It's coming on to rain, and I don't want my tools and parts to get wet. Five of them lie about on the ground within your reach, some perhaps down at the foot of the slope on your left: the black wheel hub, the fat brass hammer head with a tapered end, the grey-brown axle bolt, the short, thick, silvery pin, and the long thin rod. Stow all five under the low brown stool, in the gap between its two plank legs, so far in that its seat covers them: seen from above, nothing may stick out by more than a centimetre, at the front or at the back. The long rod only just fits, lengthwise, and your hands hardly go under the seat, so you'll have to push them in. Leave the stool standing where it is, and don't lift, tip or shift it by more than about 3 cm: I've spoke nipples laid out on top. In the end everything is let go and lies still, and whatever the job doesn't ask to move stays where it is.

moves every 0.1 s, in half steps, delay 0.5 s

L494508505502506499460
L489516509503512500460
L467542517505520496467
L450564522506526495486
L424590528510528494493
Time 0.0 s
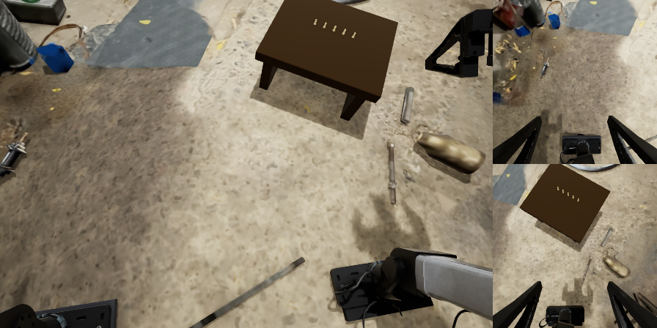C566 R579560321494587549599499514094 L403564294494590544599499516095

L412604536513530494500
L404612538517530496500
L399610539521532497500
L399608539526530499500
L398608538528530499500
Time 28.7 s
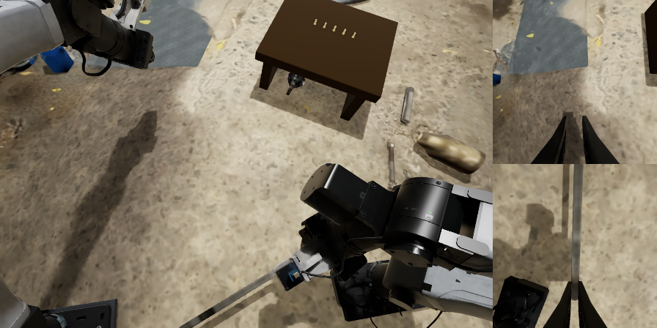C566 R535622259472595484450500587011 L452608362515582555596500473023

hold
R494498511500524497490
R487498522499546493490
R470494539501580492490
R456492556505602490490
R445490565508614491490
R440490575510622494490
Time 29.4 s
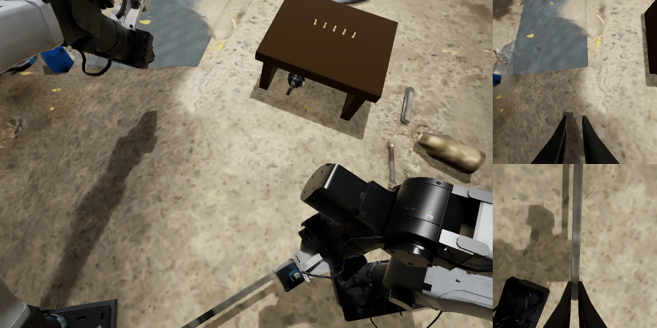C566 R535622259472594483450501587011 L452608362515582555596500473023

R439488576514624498490
R439488579517624501490
R439486579520624504490
R440486581522624505490
R442488579525624508490
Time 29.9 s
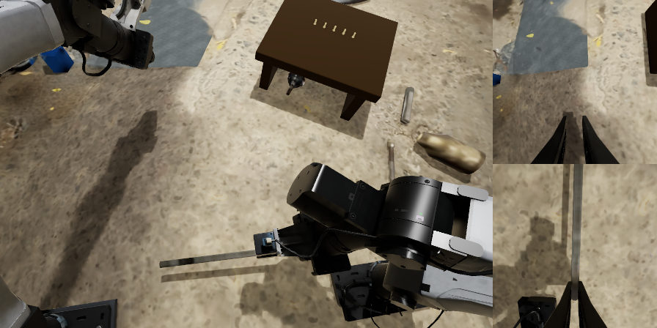C566 R529620263473596493493505600011 L452608362515582555596500473023

R444490579525624508490
R452494579526624509490
R457494579528624508490
R467500578528624508490
R473504579528622505490
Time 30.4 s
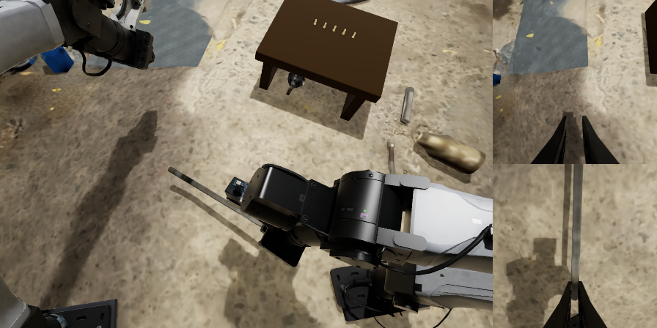C566 R518619272481597512557501582011 L452608362515582555596500473023

R481514579524618503490
R487522580521614500490
R499534582517592496490
R515544582514572488490
R531534573514546485490
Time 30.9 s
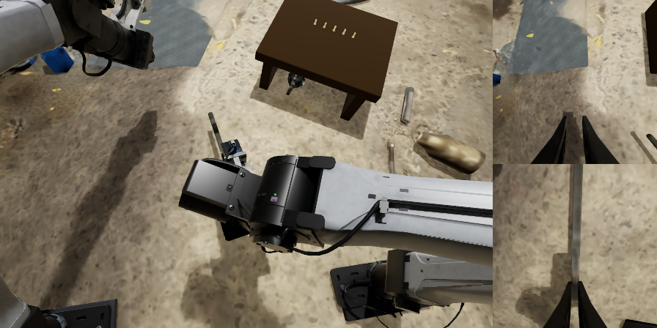C566 R505619281492596525596501526011 L452608362515582555596500473023

R537520561515526484490
R534506542517514486490
R526502530517506486490
R524502524517504486490
R522502523517504486490
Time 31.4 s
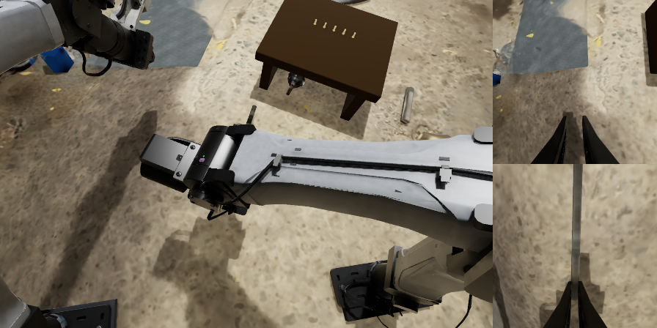C566 R498625292504597525596504471011 L452608362515582555596500473023

R522504523517504486490
R522502523517504486490
R522502523517504486490
R522500523515502487490
R518498521514502488490
R514496517512502492490
R509496511509500495490
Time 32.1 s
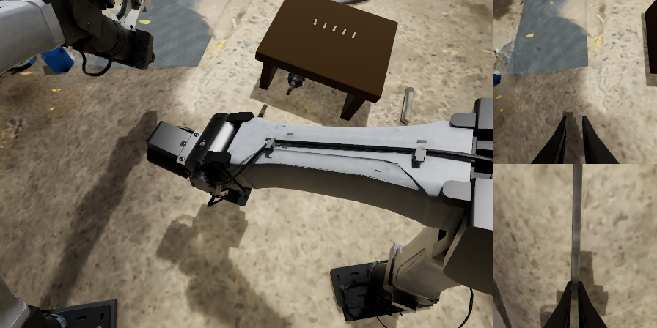C566 R499627296506597524593503464011 L452608362515582555596500473023

R505498506506500498490
R503498503
hold
hold
hold
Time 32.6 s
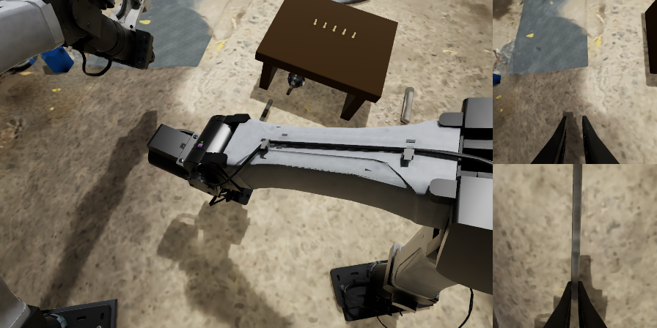C566 R502627298512595529593500463011 L452608362515582555596500473023

hold
R503500513499496498490
R508500528499492498490
R517500559499492498490
R525500587499492498490
R525500605500492500490
R516500613500490503490
R511500611501490504490
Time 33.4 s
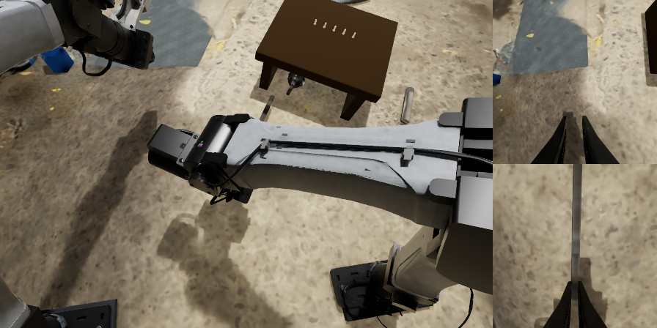C566 R503627299513594531593500463011 L452608362515582555596500473023

R513500607501488504490
R514500599500490506490
R511500593500490506490
R504510581501492507490
R499520569501492510490
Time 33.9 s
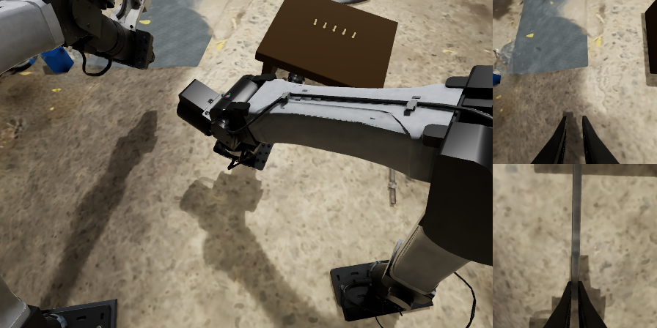C566 R511627319516594530592497461011 L452608362515582555596500473023

R491534550501492510490
R484542537502494511490
R480538525502494511490
R479532518502496511490
R481524511501496510522
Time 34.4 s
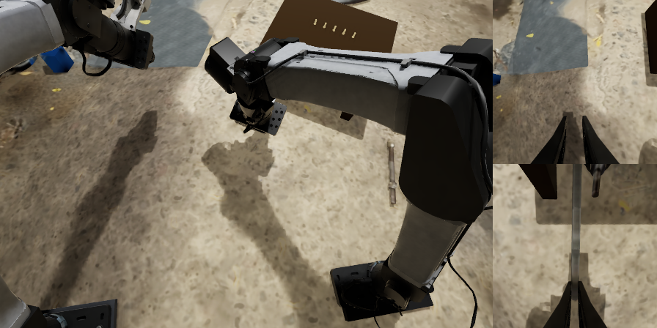C566 R518628335518594531592496460011 L452608362515582555596500473023

R484518509499496508522
R490504513514498501518
R502496517528502492500
R502492511544502483500
R494482505558500482500
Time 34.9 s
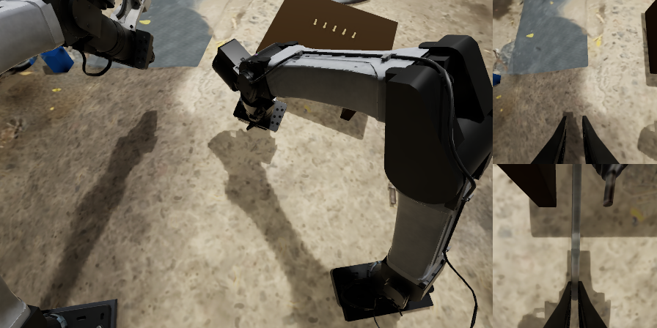C566 R519634340517593531592496461012 L452608362515582555596500473023

R481472503568498484500
R481468506569500485500
R481470511570500487500
R482472513572500488500
R482482507566500488500
